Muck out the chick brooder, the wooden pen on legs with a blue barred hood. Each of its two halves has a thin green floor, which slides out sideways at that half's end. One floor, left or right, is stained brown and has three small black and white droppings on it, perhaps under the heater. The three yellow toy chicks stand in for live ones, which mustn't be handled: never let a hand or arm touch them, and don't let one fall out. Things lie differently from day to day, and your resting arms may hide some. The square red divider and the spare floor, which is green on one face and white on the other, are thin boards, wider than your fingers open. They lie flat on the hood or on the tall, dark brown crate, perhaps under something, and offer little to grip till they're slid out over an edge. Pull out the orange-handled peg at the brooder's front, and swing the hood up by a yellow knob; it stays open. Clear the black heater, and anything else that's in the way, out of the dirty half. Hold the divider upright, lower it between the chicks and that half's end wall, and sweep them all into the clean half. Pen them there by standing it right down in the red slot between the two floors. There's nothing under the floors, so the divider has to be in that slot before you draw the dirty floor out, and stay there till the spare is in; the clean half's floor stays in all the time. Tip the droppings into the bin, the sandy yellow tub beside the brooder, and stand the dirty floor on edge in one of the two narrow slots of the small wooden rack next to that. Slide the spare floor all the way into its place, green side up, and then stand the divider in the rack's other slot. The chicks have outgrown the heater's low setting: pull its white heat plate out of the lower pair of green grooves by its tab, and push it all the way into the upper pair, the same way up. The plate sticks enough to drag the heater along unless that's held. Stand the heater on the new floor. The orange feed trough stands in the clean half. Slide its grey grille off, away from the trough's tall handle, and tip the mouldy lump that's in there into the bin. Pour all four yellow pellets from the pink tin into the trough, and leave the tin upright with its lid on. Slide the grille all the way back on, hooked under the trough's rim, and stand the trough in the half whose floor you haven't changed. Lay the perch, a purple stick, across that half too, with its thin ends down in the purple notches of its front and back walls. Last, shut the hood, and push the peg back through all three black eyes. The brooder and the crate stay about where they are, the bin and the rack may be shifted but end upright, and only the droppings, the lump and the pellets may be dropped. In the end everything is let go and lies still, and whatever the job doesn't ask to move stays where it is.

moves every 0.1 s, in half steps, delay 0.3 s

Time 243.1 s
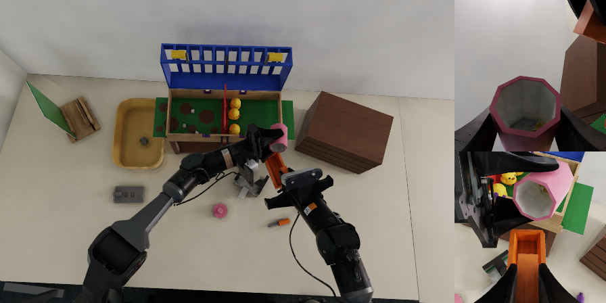C574 R544684289472565570594503535016 L543680312593500537513594468043

R496492502
R498494502
R498496502
hold
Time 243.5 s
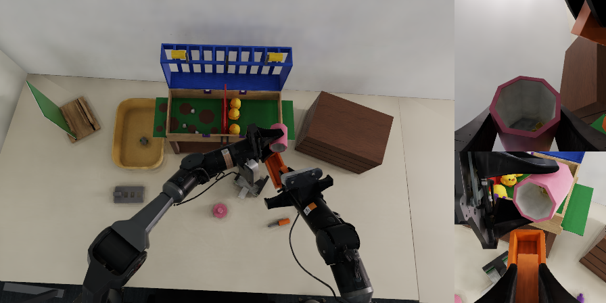C574 R544683290472565571594503535016 L543680312593500537513594468043

hold
hold
hold
L502500498500504502490
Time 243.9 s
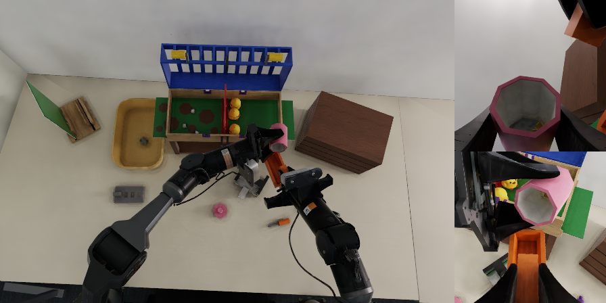C574 R544683290472564571594502535016 L543680312593500537513594468043

L504498498500506504490
L504498498500506502490
L502502498
L502508498512502505490
L502508496525500511490
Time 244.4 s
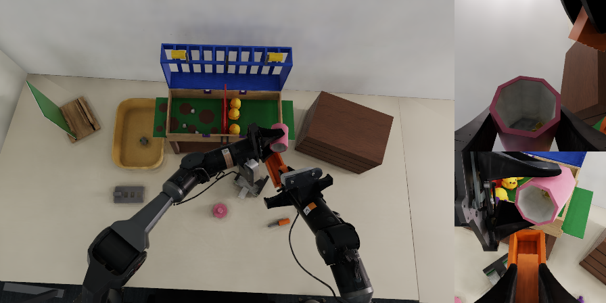C574 R544683290472564571594502535016 L543678312594500535512594468043

L502510494533500514490
L500510494537500516490
L498510494535500514490
L498510492537500514490
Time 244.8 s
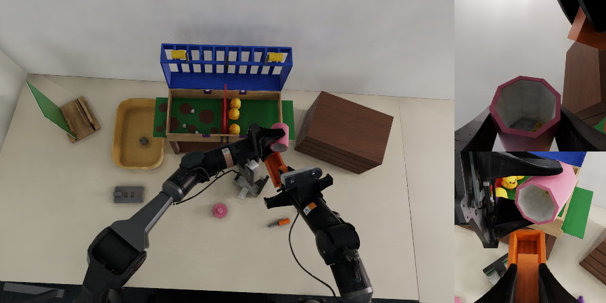C574 R544683290472564571594502535016 L543678312594500535509596475043

L500510492537500514490
L499508490537500514490
L499506490537500514490
L499506488537502514490
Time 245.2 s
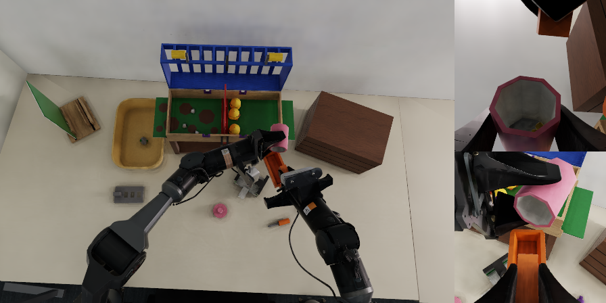C574 R544683290472564571594502535016 L543679311594501535500600498043

L501506488535502514490
L501506488535502514490
L501506486535502512490
L503508484535502514490
